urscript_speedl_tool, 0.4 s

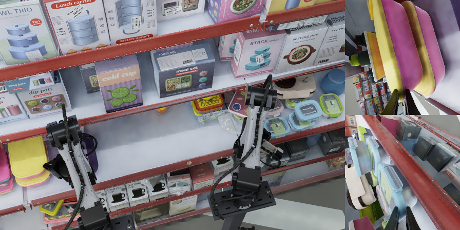R 382 1514 830, 64 56 53, -40 83 -38, 13. L -465 1458 666, -87 42 26, 40 91 -14, 12. Camera 1562, 0 85 52, 100 0 0

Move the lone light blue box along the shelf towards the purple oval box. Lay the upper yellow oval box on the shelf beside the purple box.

speedl(in_tool([0.002, -0.021, -0.015, -0.01, -0.01, 0.00]), a=5) # right
rq_move(255) # right
speedl(in_tool([-0.006, -0.042, -0.018, 0.06, -0.02, -0.02]), a=5) # left
rq_move(255) # left
